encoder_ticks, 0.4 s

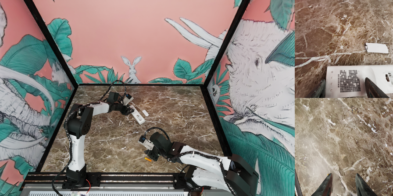R joints 56 63 29 -17 -4 -8, 152 -57 71, 28 56 -78, 90 -43 1, 40. L joints -20 125 79 -5 33 22, 476 73 27, 36 -67 -65, -80 -58 16, 65. Camera -119 -57 880, 63 0 -77, 1 -100 0
2684,2765,2376,1857,1997,1958,40,1825,3472,2947,1994,2423,2300,65

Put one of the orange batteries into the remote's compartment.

2761,2713,2348,1817,2039,2007,40,1825,3472,2947,1994,2423,2300,63
